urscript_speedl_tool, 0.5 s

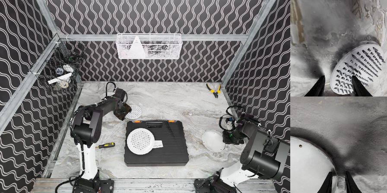R 488 862 367, 2 98 18, 100 0 -9, 24. L -121 854 548, 26 93 27, 64 -37 67, 49. Camera 879, 0 77 64, 100 0 0

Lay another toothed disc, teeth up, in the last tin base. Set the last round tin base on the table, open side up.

speedl(in_tool([0.002, -0.002, -0.002, 0.03, 0.00, 0.00]), a=5) # right
rq_move(255) # right
speedl(in_tool([-0.003, -0.014, -0.004, -0.42, 0.01, 0.00]), a=5) # left
rq_move(171) # left
